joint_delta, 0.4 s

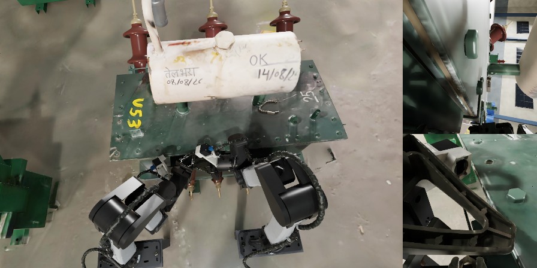R joints 15 106 28 37 -59 -26, 278 -8 -2, 16 93 -34, 96 -23 -18, 15. L joints -42 113 12 87 -8 -92, 290 2 8, 81 -54 -24, 20 -13 97, 71. Camera 58 -22 803, 38 -2 -92, -10 -100 -1

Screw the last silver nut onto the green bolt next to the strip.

R528501498500577508495 L500500500500500500501
